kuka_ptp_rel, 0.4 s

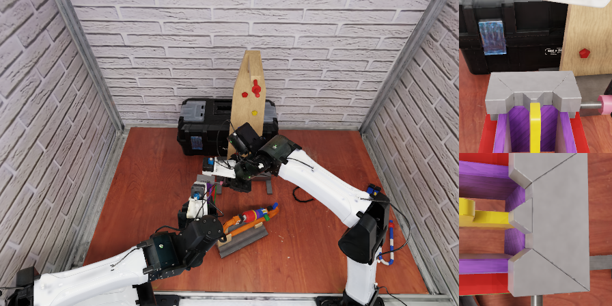R joints 47 112 114 -63 -13 -41, 305 70 222, 15 51 -85, 99 -3 16, 12. L joints -64 54 39 -19 -56 -27, 238 135 233, 95 -6 -31, -7 -100 -1, 42. Camera -116 65 887, 63 -1 -78, 1 -100 1

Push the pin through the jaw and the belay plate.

R: PTP_REL {A1 0.65, A2 1.55, A3 2.27, A4 -0.60, A5 0.33, A6 0.58}
R: GRIP(8.6)
L: PTP_REL {A1 -0.09, A2 0.42, A3 0.00, A4 -0.49, A5 -0.93, A6 -0.56}
L: GRIP(0.0)
